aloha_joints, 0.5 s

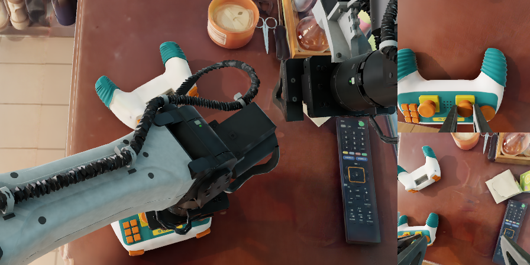R joints 2 76 73 -62 -11 -3, 302 -191 202, 40 20 -89, 15 -98 -15, 89. L joints -56 101 71 -57 -8 -70, 203 -26 65, 14 4 -99, 25 -97 0, 19. Camera 3 0 703, 44 -8 -89, -4 -100 7
[-0.970, 1.771, 1.246, -0.997, -0.135, -1.222, 0.20, 0.027, 1.324, 1.268, -1.087, -0.189, -0.047, 0.95]

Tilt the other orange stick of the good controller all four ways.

[-0.897, 1.817, 1.315, -1.070, 0.000, -1.152, 0.13, 0.027, 1.324, 1.268, -1.087, -0.189, -0.047, 0.95]
